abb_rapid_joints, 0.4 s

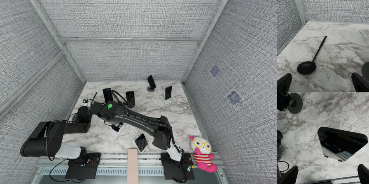R joints 68 121 122 -76 14 93, 211 108 179, 31 12 -94, -41 -88 -25, 94. L joints 2 89 18 49 -13 -1, 372 350 90, 90 24 -35, 24 -97 -6, 98. Camera -54 -54 791, 63 0 -77, 0 -100 0
T_ROB_R: MoveAbsJ [68.2,121.0,121.9,-76.4,14.0,92.7], vmax, fine, tool0;
T_ROB_R: g_MoveTo 94.5;
T_ROB_L: MoveAbsJ [1.8,88.9,18.0,49.2,-12.8,-1.4], vmax, fine, tool0;
T_ROB_L: g_MoveTo 97.9;

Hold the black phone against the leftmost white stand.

T_ROB_R: MoveAbsJ [69.0,125.6,127.8,-82.3,11.3,95.0], vmax, fine, tool0;
T_ROB_R: g_MoveTo 93.3;
